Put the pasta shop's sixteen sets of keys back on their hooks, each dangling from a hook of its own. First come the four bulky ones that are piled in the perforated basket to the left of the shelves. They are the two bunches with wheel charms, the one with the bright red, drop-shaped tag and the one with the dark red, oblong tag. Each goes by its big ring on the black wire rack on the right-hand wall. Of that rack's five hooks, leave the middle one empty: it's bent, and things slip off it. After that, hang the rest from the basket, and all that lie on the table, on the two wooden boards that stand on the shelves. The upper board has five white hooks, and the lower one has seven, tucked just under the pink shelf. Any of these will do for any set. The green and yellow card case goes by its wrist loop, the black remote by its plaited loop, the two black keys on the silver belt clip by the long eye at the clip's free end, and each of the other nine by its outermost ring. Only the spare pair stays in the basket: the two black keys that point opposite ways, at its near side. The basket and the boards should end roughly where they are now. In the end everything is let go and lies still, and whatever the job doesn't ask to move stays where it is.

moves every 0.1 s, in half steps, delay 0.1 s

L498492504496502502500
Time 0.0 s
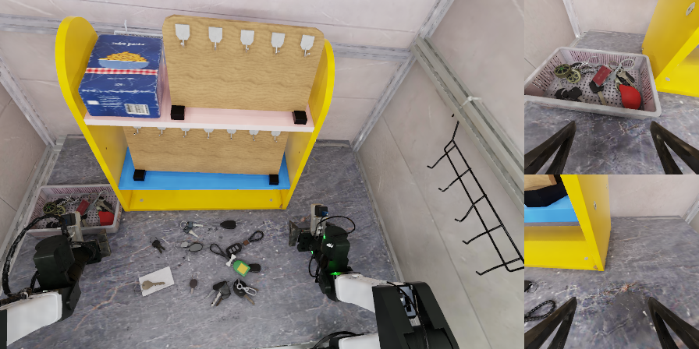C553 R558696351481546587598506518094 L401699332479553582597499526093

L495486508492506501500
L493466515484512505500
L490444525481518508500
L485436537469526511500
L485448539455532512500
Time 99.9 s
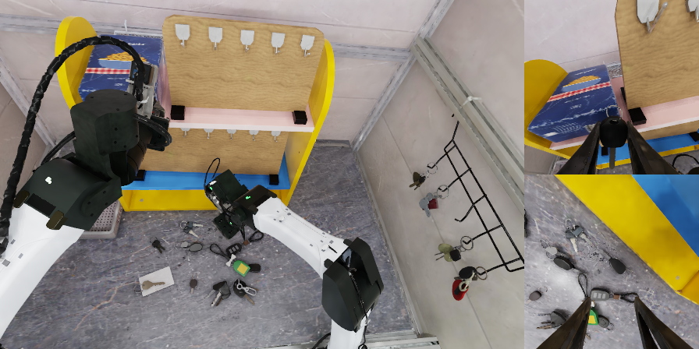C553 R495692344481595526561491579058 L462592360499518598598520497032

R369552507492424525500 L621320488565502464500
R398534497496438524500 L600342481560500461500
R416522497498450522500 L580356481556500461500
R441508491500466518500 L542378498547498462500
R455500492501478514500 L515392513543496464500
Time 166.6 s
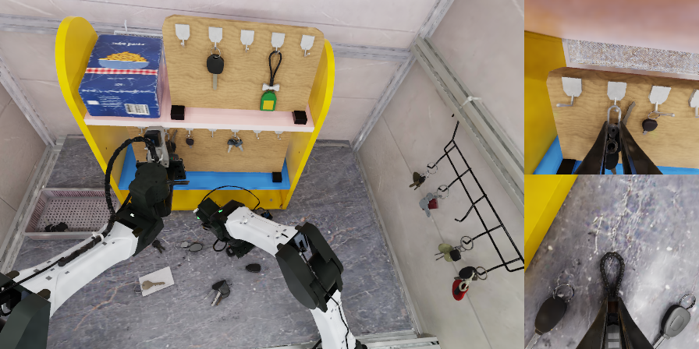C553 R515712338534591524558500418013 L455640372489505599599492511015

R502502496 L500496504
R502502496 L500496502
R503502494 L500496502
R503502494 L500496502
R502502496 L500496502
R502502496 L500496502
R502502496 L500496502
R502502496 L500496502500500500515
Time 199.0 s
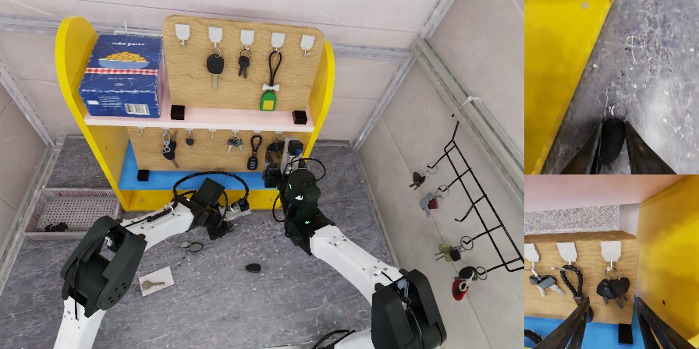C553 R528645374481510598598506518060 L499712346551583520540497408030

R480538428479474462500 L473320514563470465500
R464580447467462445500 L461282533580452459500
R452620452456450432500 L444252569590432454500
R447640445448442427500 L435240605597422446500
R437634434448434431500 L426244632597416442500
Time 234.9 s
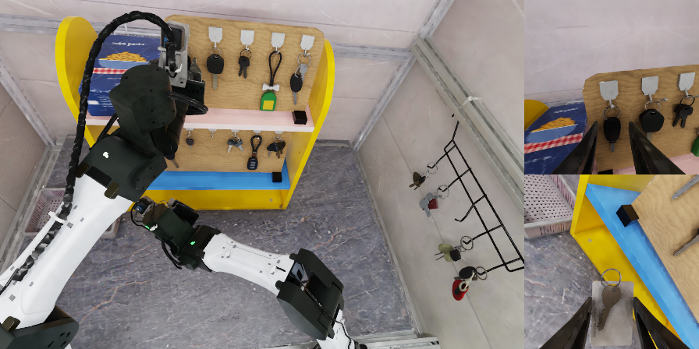C553 R461677348470553579560446559053 L472578371502494600600508498038

R601212563566578618500 L500500478
R610222550564574618500 L500502454
R607244539560566614500 L480518428498498502500
R605266535557558607500 L462516400498496502500
R589302542550546593500 L422532405494492501500
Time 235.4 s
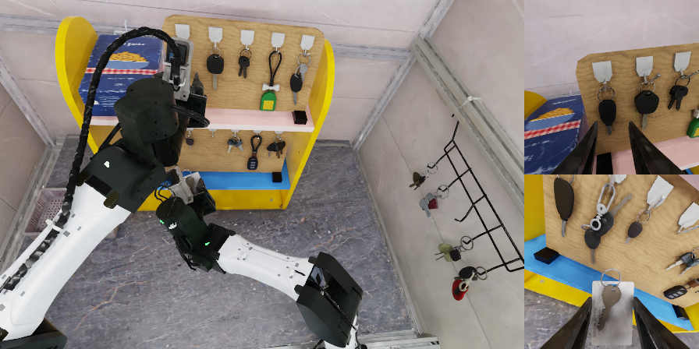C553 R475657356490524596591464518053 L472586364504502600599513496038

R574330549543534580500 L392550422490490503500
R556350547538522568500 L385584438484490505500
R538366545535514559500 L386612450477490506500
R525372530534510553500 L404630451473494506500
R515376517532506549500 L412634450472496504500
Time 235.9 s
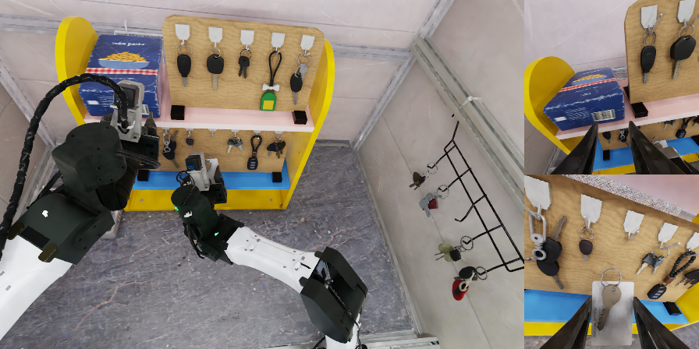C553 R483653364500517598597475504053 L449602350496514599598518502038

R511370511532504549500 L412636450470496501500
R511362509534504549500 L410638450468496499500
R511362507534504549500 L410640448468498495517
R511364507532504547500 L414642448466498493517
R513370507530504545500 L416644445467498489521
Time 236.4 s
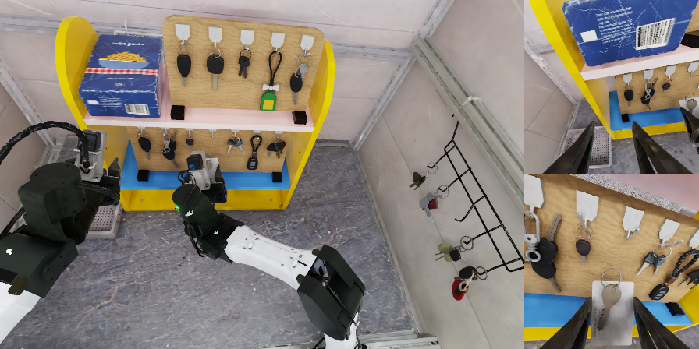C553 R483653365500516599597478503053 L430626342490531594598519505051

R514382505527504540500 L421642443467498485513
R512402499523504534500 L427640435468500481519
R508428497520502528500 L434636432470500477513
R502458498512500519500 L454618434476502476515
R498484500507500511500 L469606439478504478509
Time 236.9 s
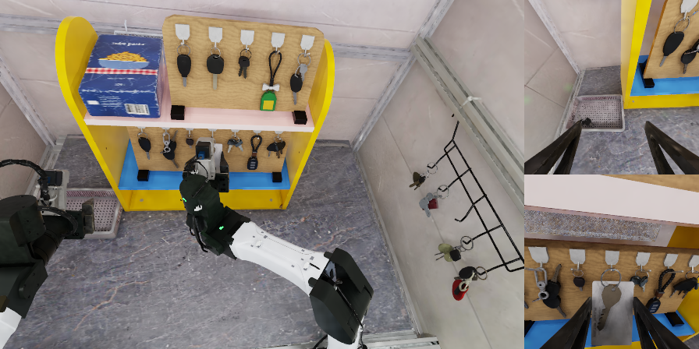C553 R485637366500505600600494500053 L408654328486553584599508511084

L490580453485506483509
R496504500 L499562462489506485505
R496506500 L508540475493506491500
R496510500 L507524485495506494500
R496512500 L509518491496506498500
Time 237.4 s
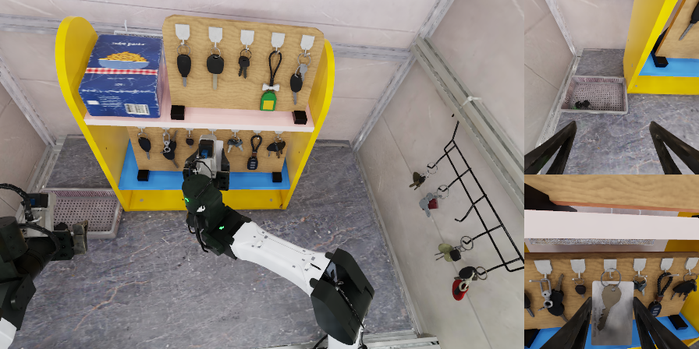C553 R485636366501503600600498500053 L405663323491558581599500511092

R496512500 L507518491
R496512500 L505518490
R496512500 L505518490
R498510500 L503516490
R498510502 L503512492
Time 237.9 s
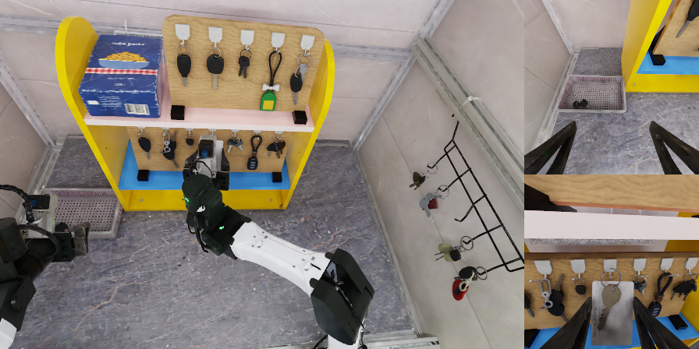C553 R485636366501503600600498500053 L406664322493559580600500509092

R498510502 L500504496
R498510502
R498510500
R498510502
R498510502
R499514508
R501520516
R500522518
R502518520
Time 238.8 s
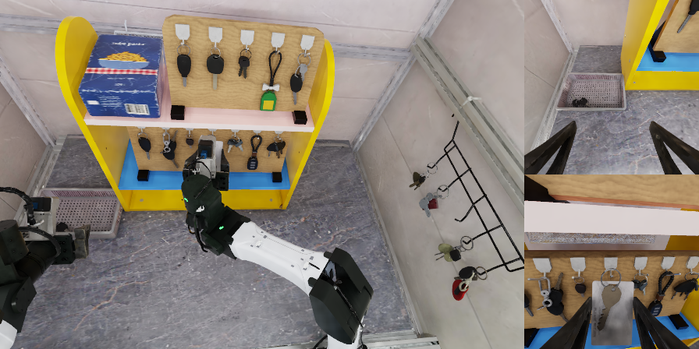C553 R484638367501504600600496499053 L406665321493560580600500509092

R501508514
R499500510
R497498506
R497496506
R497496506
R497496506
R499496506
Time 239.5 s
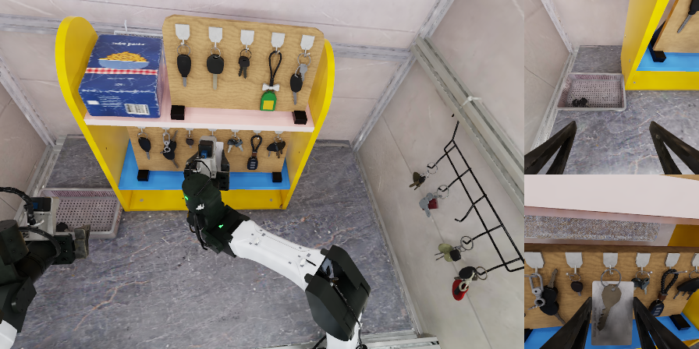C553 R485639368501505600600496499053 L406665321493560580600500509092

R500496504
R500496502
hold
hold
hold
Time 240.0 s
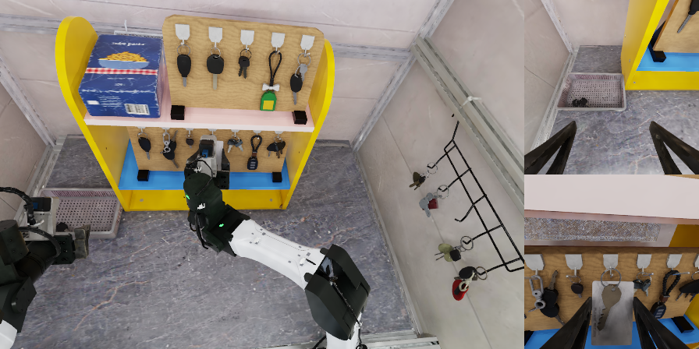C553 R484639368500504600600497500053 L406665321493560580600500509092

hold
R502502504
R501506506
R503508508
R503508510
R501508510
R501508510
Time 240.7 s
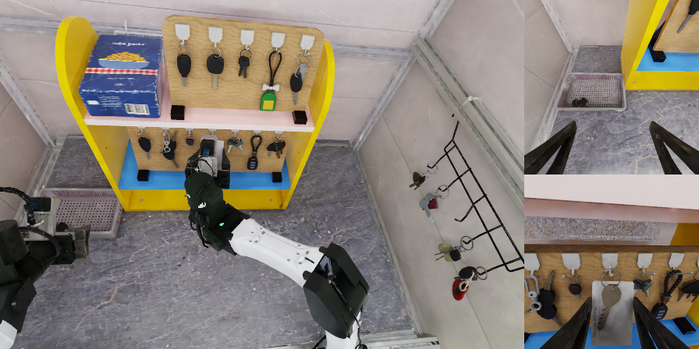C553 R485640370500504600600497500053 L406665321493560580600500509092

R499508510
R499506510
R499506512
R499506514
R499508514
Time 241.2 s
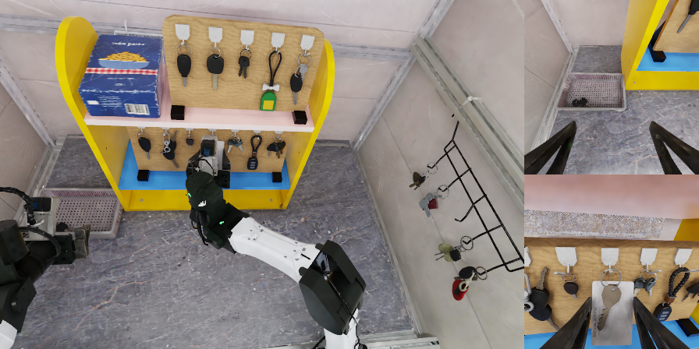C553 R485643372500504600600496500053 L406665321493560580600500509092

R499510512
R499506508
R499502506
hold
hold
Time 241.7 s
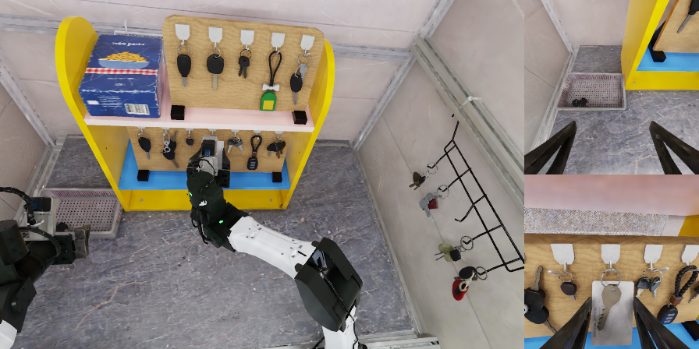C553 R485644373500504600600497500053 L406665321493560580600500509092

hold
R502498502500502498515
R502500502500500498515
R502498502500500498510
R500496500
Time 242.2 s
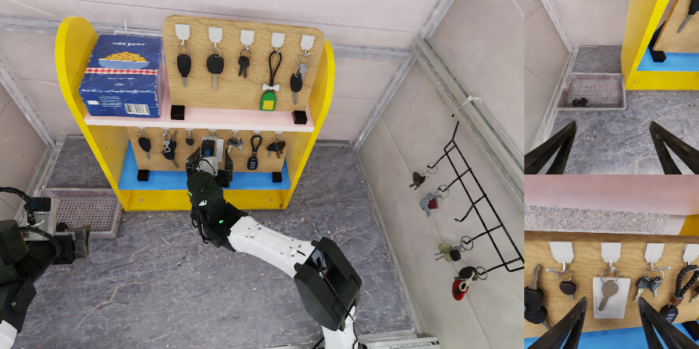C553 R485645374500504600600496500067 L406665321493560580600500509092

R498496498
R498496498
R498496476
R498496454
R520494429498500498500
R542488407496500496500
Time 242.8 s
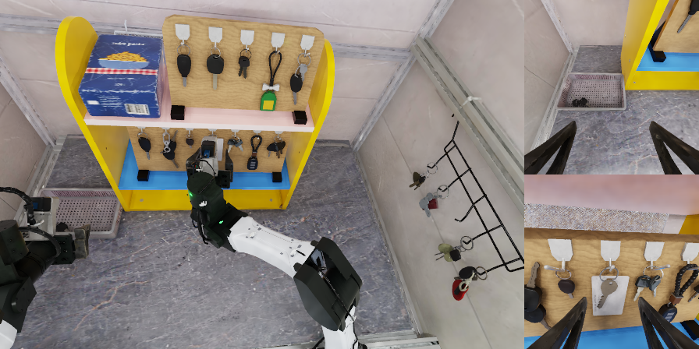C553 R485647372500505600600495500067 L406665321493560580600500509092

R593474418490500495500
R636470442487500493500
R661494454479500490500
R666528462471498485500
R656560461465494485500
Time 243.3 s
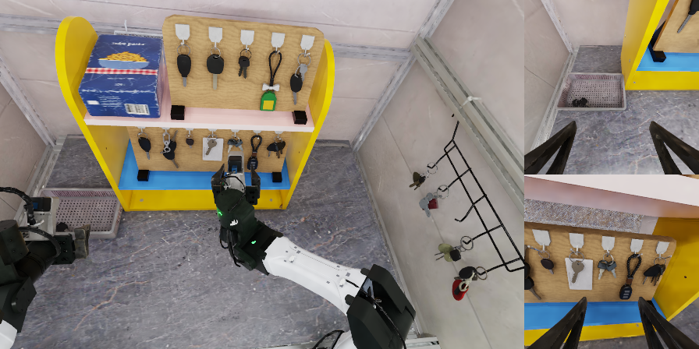C553 R509643360501512599599488500067 L406665321493560580600500509092

R644578458461490485500
R642584458459490488506
R640584456457490492506
R637582452456490498510
R633586445454488502507
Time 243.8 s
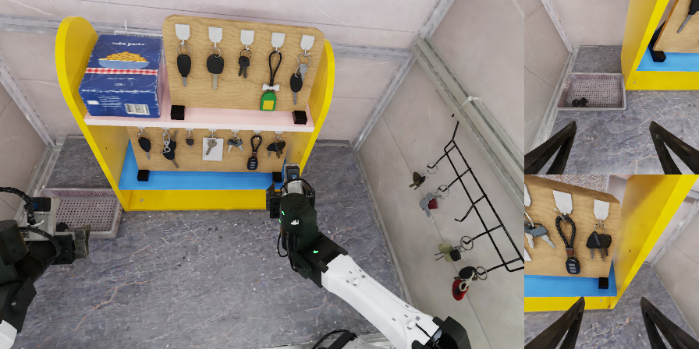C553 R542652355503532595599484502076 L406665321493560580600500509092

R622586434453486508510
R609584425453484512507
R579578419458482516509
R555572416464482519505
R525566426470482518505
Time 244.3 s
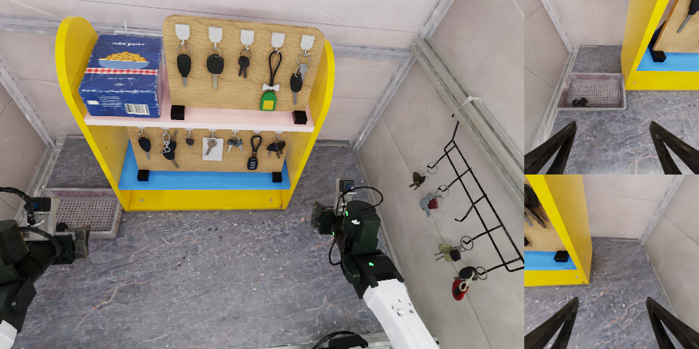C553 R569659347503549587600491502089 L406665321493560580600500509092

R507556438475482516500
R490546457481484510500
R485540469485488507500
R484534477490490505500
R488530479492494503500
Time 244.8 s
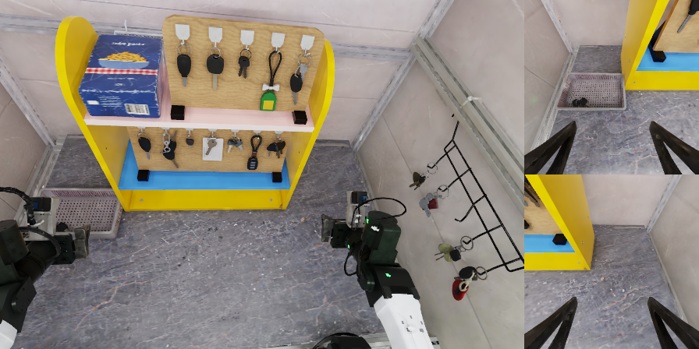C553 R572663340494557582600498508092 L406665321493560580600500509092

R492526481492496501500
R494524481492496501500
R495520486494498501500
R495514492
R498508496
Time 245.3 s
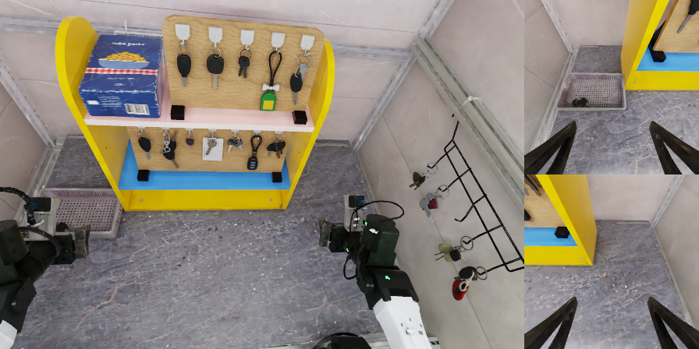C553 R571666338493559581600499510092 L406665321493560580600500509092

hold
hold
hold
hold
hold
